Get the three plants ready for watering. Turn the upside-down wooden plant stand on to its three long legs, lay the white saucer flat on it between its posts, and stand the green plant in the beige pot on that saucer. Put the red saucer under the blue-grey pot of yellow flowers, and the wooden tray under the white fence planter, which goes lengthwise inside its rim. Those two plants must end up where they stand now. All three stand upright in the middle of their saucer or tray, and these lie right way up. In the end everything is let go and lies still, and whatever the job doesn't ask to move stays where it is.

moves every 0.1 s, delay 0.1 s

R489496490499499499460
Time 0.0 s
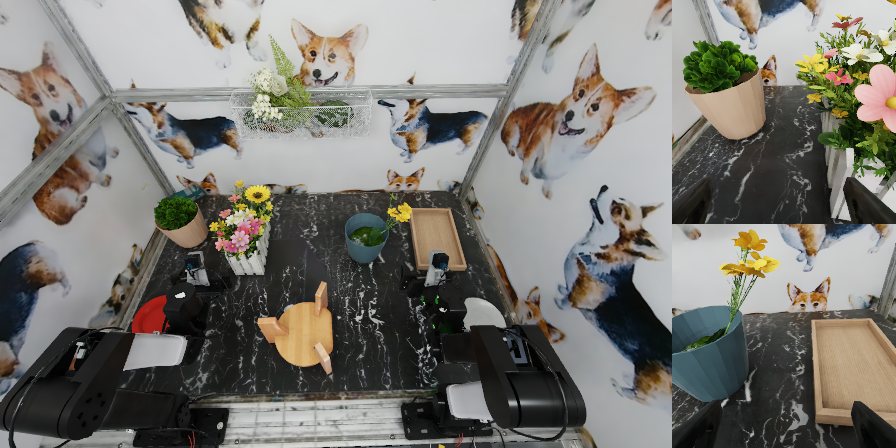C551 R558673356490515598599510509093 L407672356482517597598510516093

R478492481497497498460
R471489474496497498476
R471491471495497497500
R475503470490499496500
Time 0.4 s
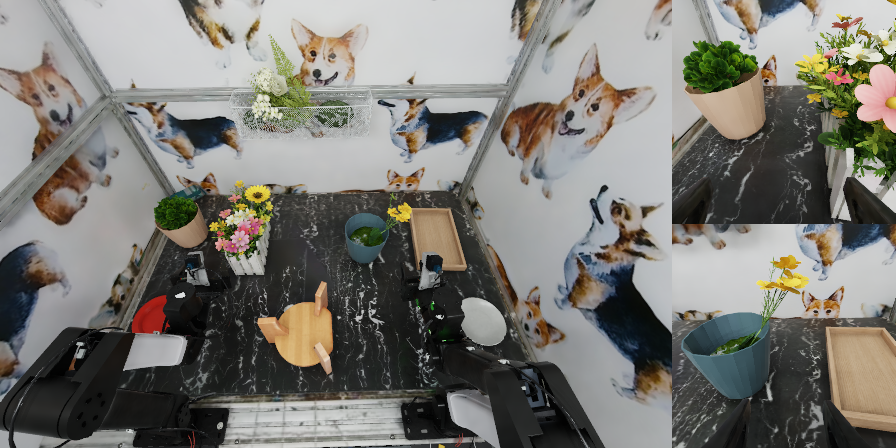C551 R550666351484512598598508516051 L407672356482517597598510516093

R478512469486500495500
R480513468485501495500
R482510469485501494500
R483503471486502494500
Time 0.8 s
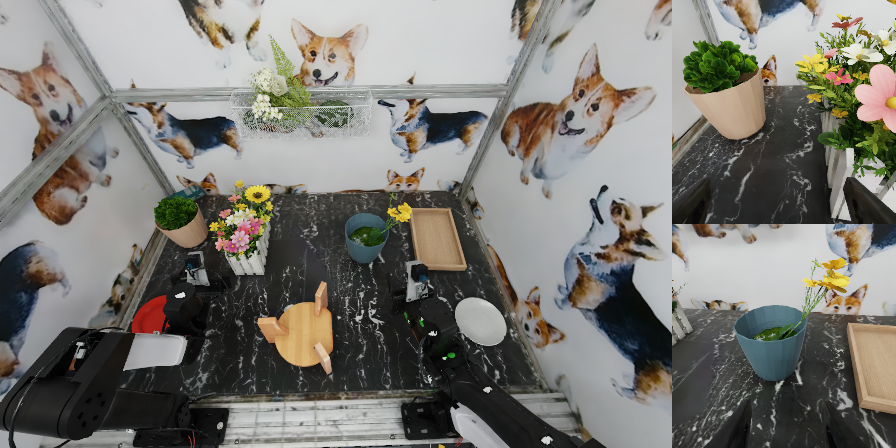C551 R538664340477519595597506523051 L407672356482517597598510516093

R484498471487502494500
R485496470487501493500
R487495470488502493500
R488495469488501492500
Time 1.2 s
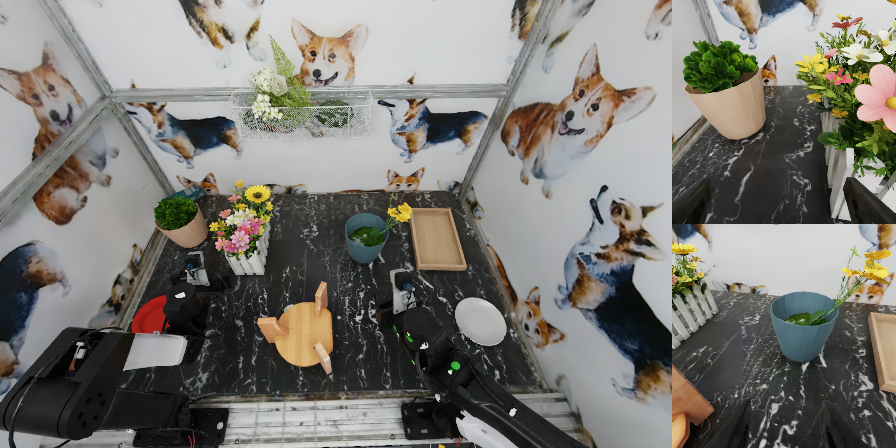C551 R528661330471529591595504530050 L407672356482517597598510516093

R488492469489501492500
R490491470489501493500
R490490471489501493500
R490490470489501492500
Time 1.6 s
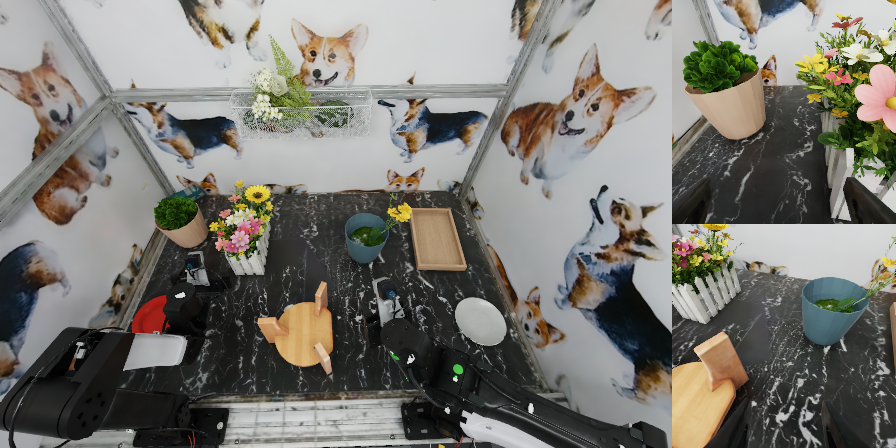C551 R519657319465541584593502537050 L407672356482517597598510516093

R490489470490500492500
R489489470490500493500
R489490470490500493500
R488490471490499493500
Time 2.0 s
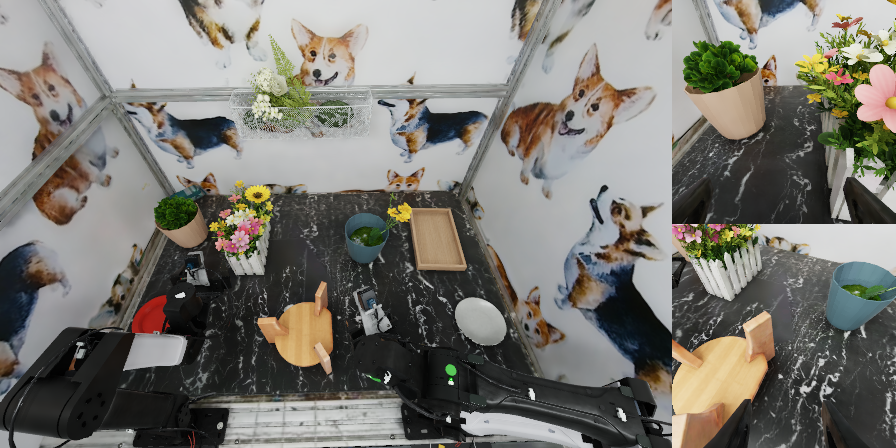C551 R511654308463553576590500544050 L407672356482517597598510516093

R486494472490498493500
R485498473490498493500
R485500474490497494500
R489500480492498496500
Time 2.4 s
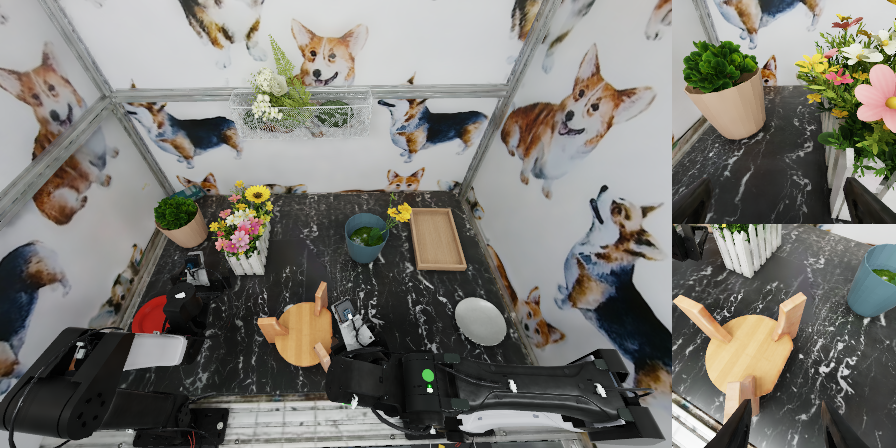C551 R503653299463564567587497550050 L407672356482517597598510516093

R491504486492498497500
R492507490493498497500
R491508491494498498500
R491506492495497498500
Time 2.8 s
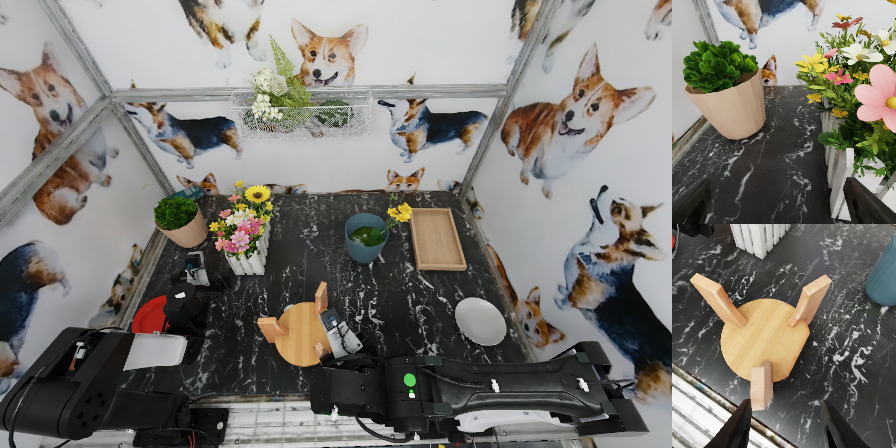C551 R499656294464571561585497553050 L407672356482517597598510516093

R491502493495498500500
R491500494496498501500
R490499495497498501500
R490499496497498501500
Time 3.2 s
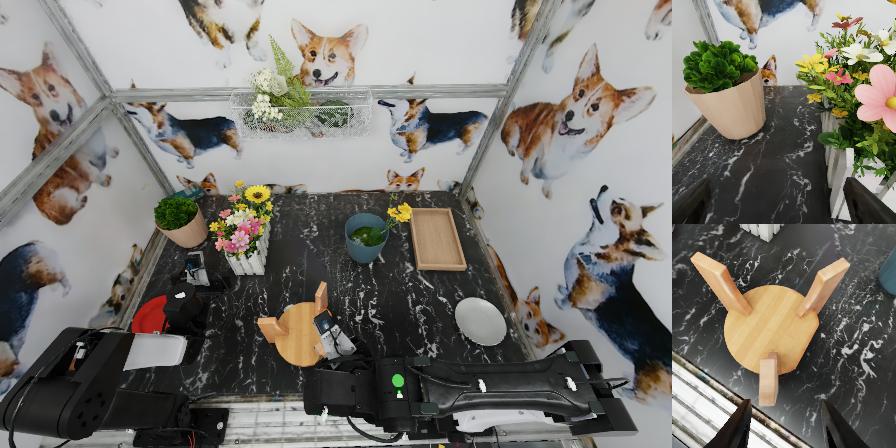C551 R497659292465575557584497555050 L407672356482517597598510516093

R489499496497498501500
R491497497498498502500
R493494498
R495493499
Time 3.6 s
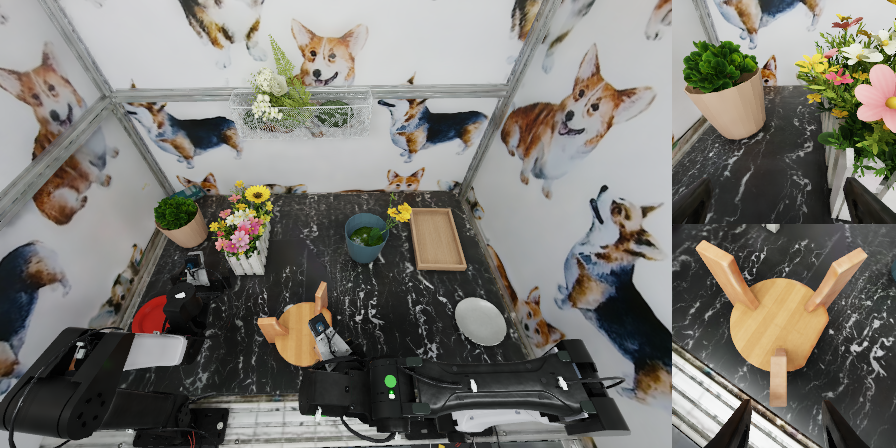C551 R495661291465577553583498556050 L407672356482517597598510516093

R496493500
R497493501
R497493501
R497493501
R498495500
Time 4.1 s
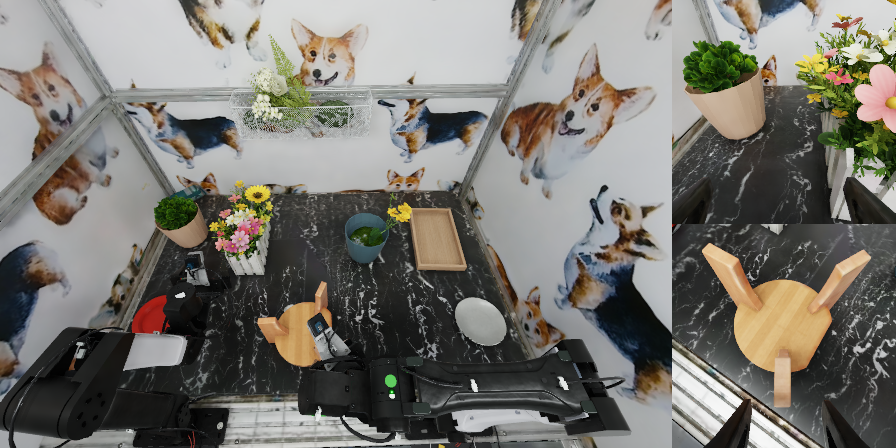C551 R494660291464577553582500557050 L407672356482517597598510516093

R500498501
hold
hold
R498510503
R495519505500501500500
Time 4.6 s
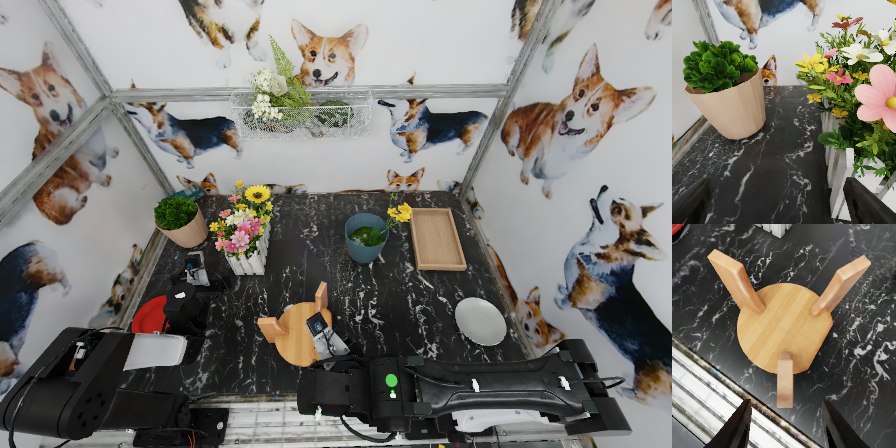C551 R494659291463576553582500557050 L407672356482517597598510516093

R496521505
R497526506
R497524506
R497523506
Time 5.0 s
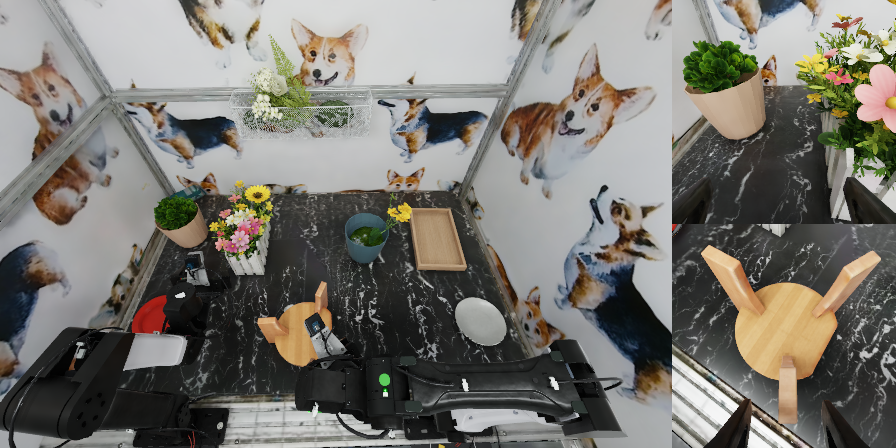C551 R492663292463576554582500557050 L407672356482517597598510516093

R497521504
R497519503
R498518502
R500518503
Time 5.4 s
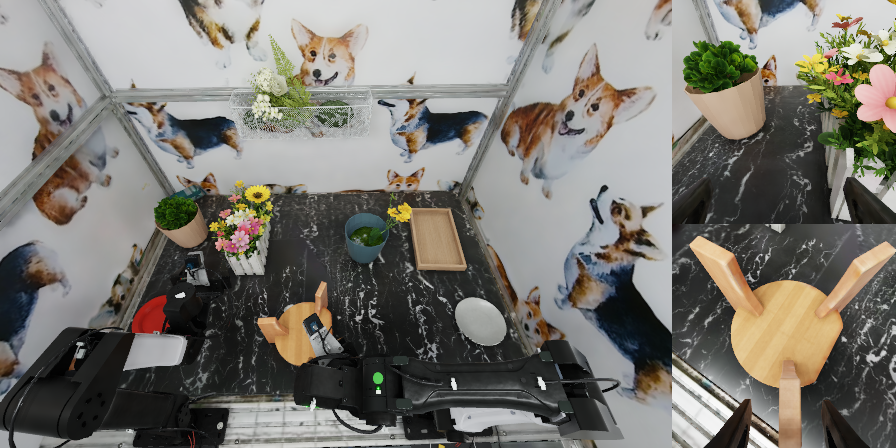C551 R491668294462575554582501557050 L407672356482517597598510516093

R501517503
R501517503
R501515502
R502513501
